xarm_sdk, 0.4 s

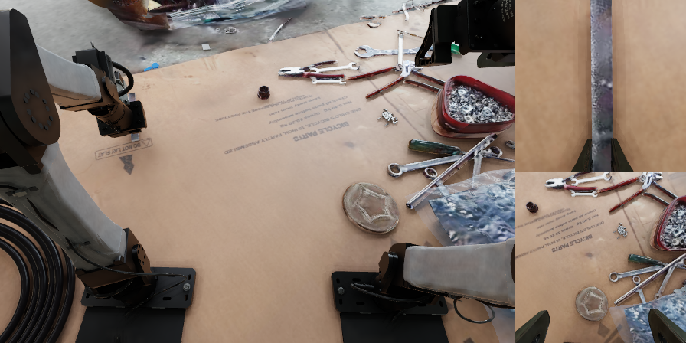R 270 -265 307, 48 2 -88, 3 -100 -1, 92. L 382 344 14, 43 13 -89, 29 -96 0, 18. Camera -78 11 549, 53 1 -85, 2 -100 0
right.set_servo_cartesian([270.0, -265.0, 307.3, -179.4, -28.6, 1.4])
right.set_gripper_position(850)
left.set_servo_cartesian([382.0, 344.3, 14.3, 180.0, -26.9, 16.9])
left.set_gripper_position(164)

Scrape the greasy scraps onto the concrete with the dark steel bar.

right.set_servo_cartesian([269.9, -265.0, 307.4, -179.4, -28.7, 1.4])
left.set_servo_cartesian([390.1, 347.0, 11.2, 180.3, -26.0, 16.8])
left.set_gripper_position(0)
